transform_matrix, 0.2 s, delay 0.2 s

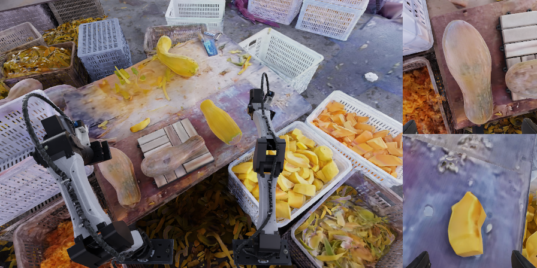R 627 -323 65, 49 -49 -72, -62 -78 10, 74. L 257 367 294, 40 15 -91, 35 -94 0, 93. Camera -80 -22 927, 56 3 -83, 1 -100 -3
right matrix: 0.612 -0.623 0.487 0.627 -0.400 -0.775 -0.489 -0.323 0.682 0.104 -0.724 0.065; gripper: 0.074
left matrix: 0.850 0.346 0.399 0.257 0.313 -0.938 0.146 0.367 0.424 0.001 -0.905 0.294; gripper: 0.093

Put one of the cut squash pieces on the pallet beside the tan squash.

right matrix: 0.617 -0.620 0.485 0.625 -0.399 -0.778 -0.486 -0.324 0.678 0.107 -0.727 0.064; gripper: 0.073
left matrix: 0.849 0.345 0.399 0.257 0.313 -0.939 0.145 0.367 0.425 0.001 -0.905 0.295
